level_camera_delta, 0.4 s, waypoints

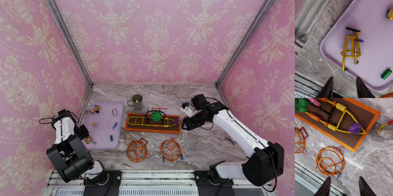R 226 716 361, -32 94 12, 88 25 41, 45. L -389 784 311, -1 100 4, 75 -2 66, 37. Camera 882, 0 78 63, 100 0 0

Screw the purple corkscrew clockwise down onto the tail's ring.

R478533571521430482509 L500500500499499501500
